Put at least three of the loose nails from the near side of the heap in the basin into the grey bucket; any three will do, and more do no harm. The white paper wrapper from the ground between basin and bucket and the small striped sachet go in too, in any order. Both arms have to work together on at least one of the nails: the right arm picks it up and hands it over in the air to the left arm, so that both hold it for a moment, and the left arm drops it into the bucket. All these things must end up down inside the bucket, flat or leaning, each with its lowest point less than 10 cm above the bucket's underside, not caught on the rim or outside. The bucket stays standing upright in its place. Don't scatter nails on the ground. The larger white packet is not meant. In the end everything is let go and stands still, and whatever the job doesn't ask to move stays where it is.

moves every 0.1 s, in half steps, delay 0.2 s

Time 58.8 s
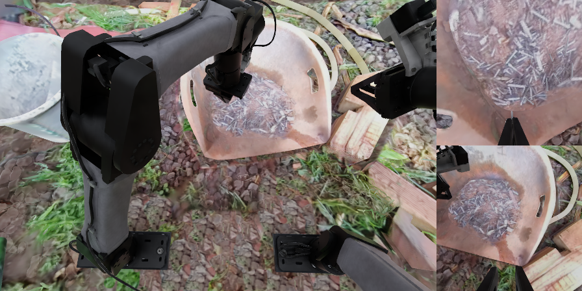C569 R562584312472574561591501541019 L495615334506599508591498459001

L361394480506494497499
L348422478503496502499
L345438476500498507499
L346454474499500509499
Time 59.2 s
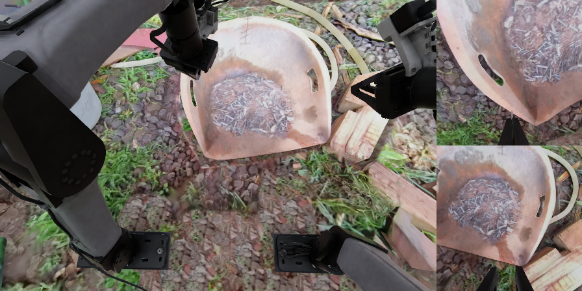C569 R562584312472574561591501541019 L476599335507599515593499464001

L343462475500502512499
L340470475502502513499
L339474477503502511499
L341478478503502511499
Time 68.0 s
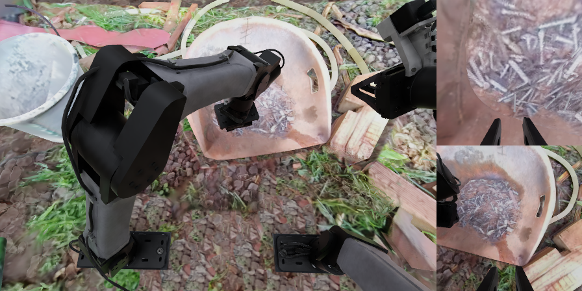C569 R562584312472574561591501541019 L505639320494600507596503529024

L504494500
L502494501
L500496500
hold
hold
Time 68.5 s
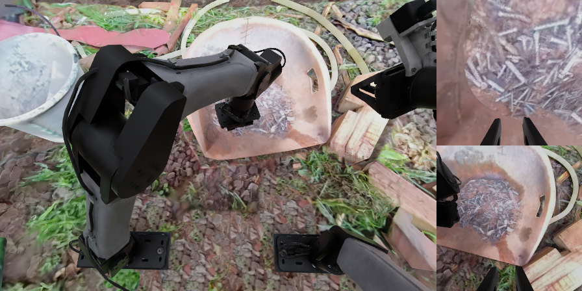C569 R562584312472574561591501541019 L506639320495600508596502529024

L499510495
L500520493
L498526492
L498530492
L496534491
L497536494
L498538496
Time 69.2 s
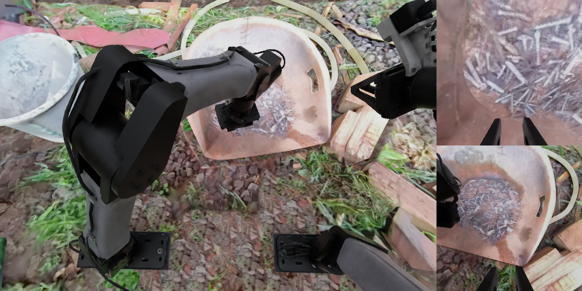C569 R562584312472574561591501541019 L506640320495600508596502529024

L498540496
L496536495
L494530494
L496524495
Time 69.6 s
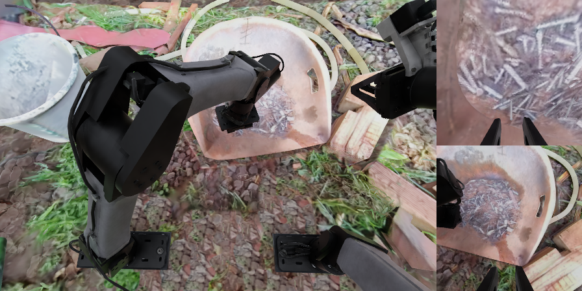C569 R562584312472574561591501541019 L506643320495600508596502529024

L496520495
L495520492
L495520492
L496518495
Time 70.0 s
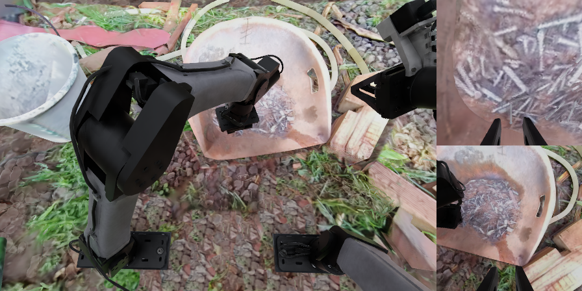C569 R562584312472574561591501541019 L506644320495600508596502529024

L499510497
L499510497
L498510496
L498510496
L498510496
L496508495
L496510495
L496510495
L498510496
L498508496
L496510495499500502475
L496508495499500502475
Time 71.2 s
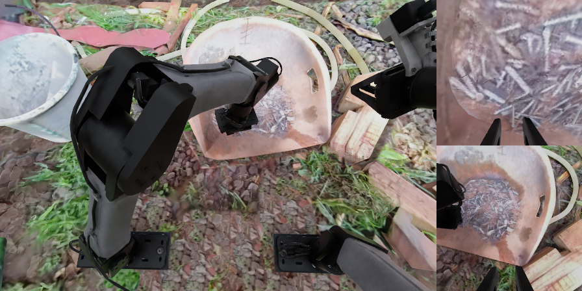C569 R562584312472574561591501541019 L506644320495600508596502529017

L494510494497500501491
L491510492
L491508492
L491508492
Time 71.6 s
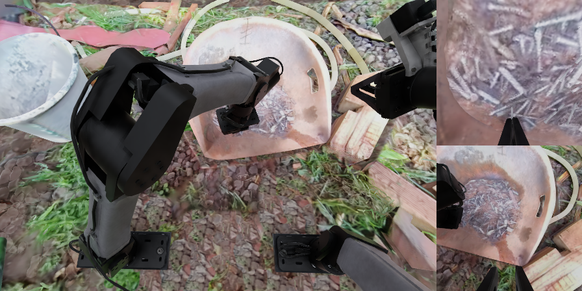C569 R562584312472574561591501541019 L507644320496599509596501529001

L491508492
L492508490
L493490489
L494472487
L495442485
L496410484
L496412484
L504418493
L505430496
L506436497505500496499
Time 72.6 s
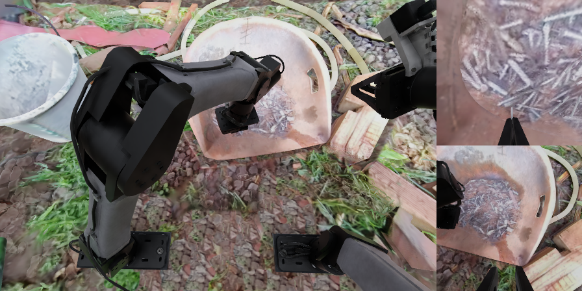C569 R562584312472574561591501541019 L505641319493600506596505529001

L509436501506500494499
L510436503507500492499
L510442503507500492499
L505460503505500496499
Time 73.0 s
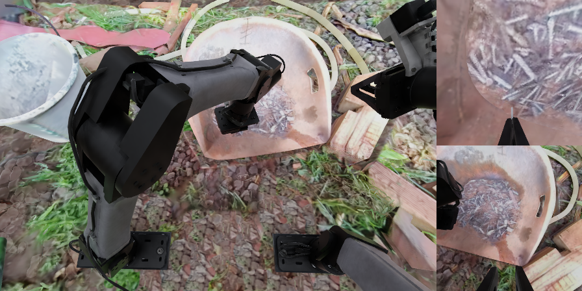C569 R562584312472574561591501541019 L505637318494600507596504529001

L503486499
L499504497
L498510496
L498510499
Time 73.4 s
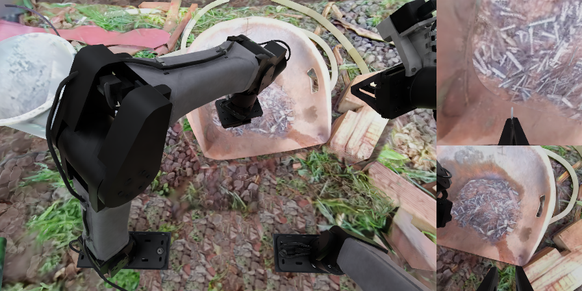C569 R562584312472574561591501541019 L506632319495600508596502529001

L500510500
L500510500
L500510500
L500508500
L500510500
L500508500
L500508500
L487484502
L473460503501500498499
L449416504
L427372506501500494499
L403338510505502491499
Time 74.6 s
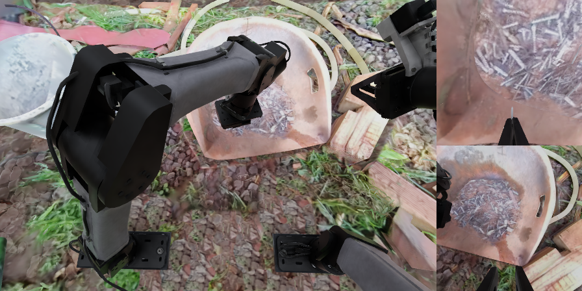C569 R562584312472574561591501541019 L505631318494600507596503529001

L396324511506504490499
L382348503503506490499
L369376494499508495499
L352408491496510500499
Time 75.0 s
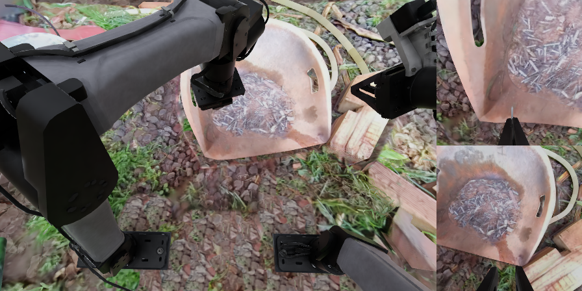C569 R562584312472574561591501541019 L490608323498599513594498533001

L346420493499512502499
L345432495502514504499
L346438497507514504499
L343452498507516504499
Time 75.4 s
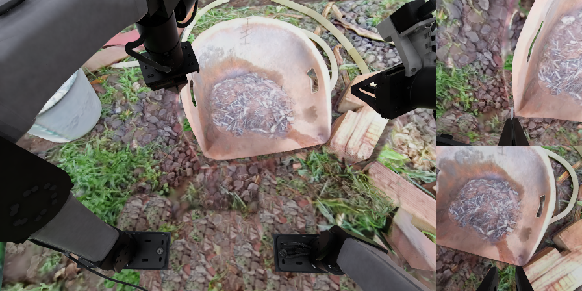C569 R562584312472574561591501541019 L465598325496599511594500535001

L343462498506516506499
L343472498506516506499
L345474499506518506499
L346474502508518507499
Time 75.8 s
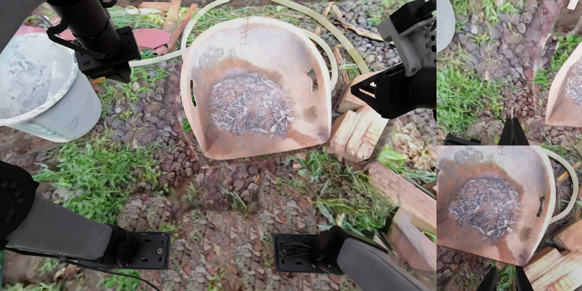C569 R562584312472574561591501541019 L439594327493599513593502536001

L349470508512518507499
L350468518514518508499
L349476524512518507499
L348488529510518506499
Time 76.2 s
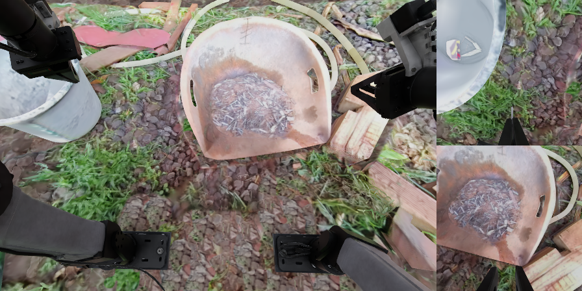C569 R562584312472574561591501541019 L412591325489598514593505537001

L348494526510518506499
L370516523504518500499
L390536521500516496499
L434572517489516487499
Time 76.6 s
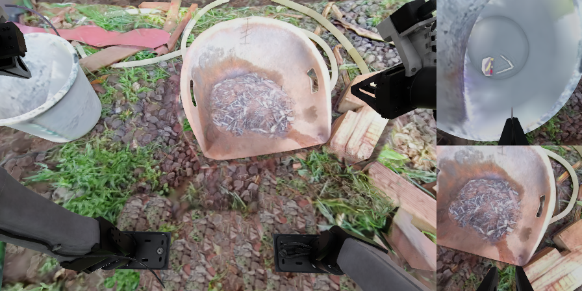C569 R562584312472574561591501541019 L387591328486598516593508536001

L464598514480514479499
L489612507477512477499
L498616503476510474499
L502610497485506482499
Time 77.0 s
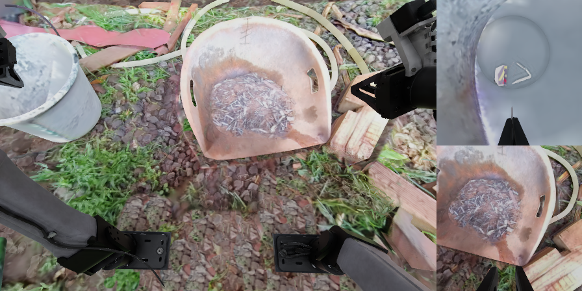C569 R562584312472574561591501541020 L378607330493600505595505532001

L502608497494504487499
L500604500502504492499
L491602511511504497499
L486582520514504499499
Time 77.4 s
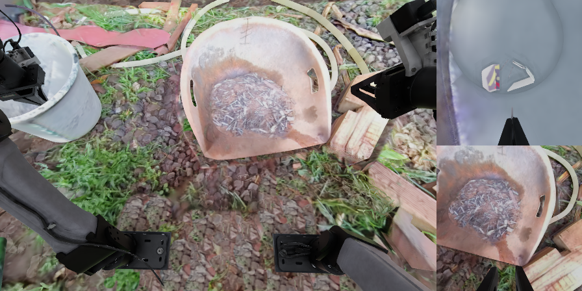C569 R562584312472574561591501541019 L380626327501600493595501530001

L485566521513504501499
L484538523513504501499
L488522516512502500499
L491514511508502498499
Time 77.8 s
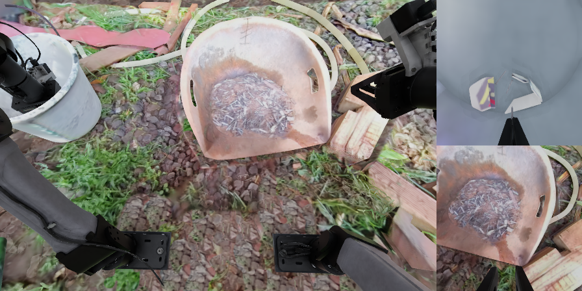C569 R562584312472574561591501541019 L379635328500600495595501530001

L496512507506502497499
L497510505505502496499
L498510503505502496499
L497510501503502495499
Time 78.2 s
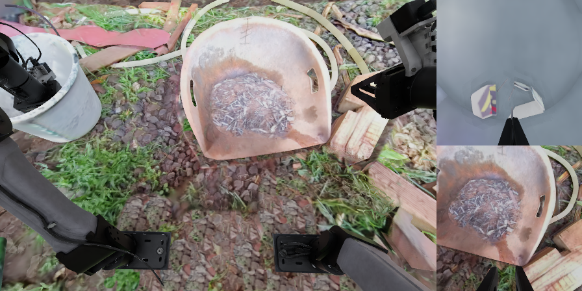C569 R562584312472574561591501541020 L378635329499600497595502530001

L498510499
L498506499
hold
hold
